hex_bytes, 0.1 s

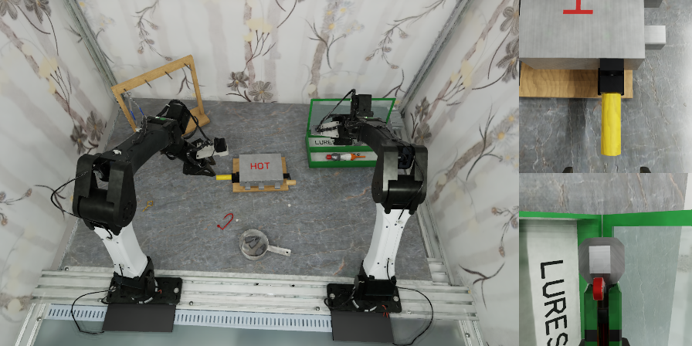R 269 825 690, -26 77 59, -3 -61 79, 17. L -139 791 505, 57 82 3, 5 0 -100, 38. Camera 903, 1 85 53, 100 -1 0

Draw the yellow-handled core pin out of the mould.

7F77E5826800800800FFF7FC8128437F67FF80097E
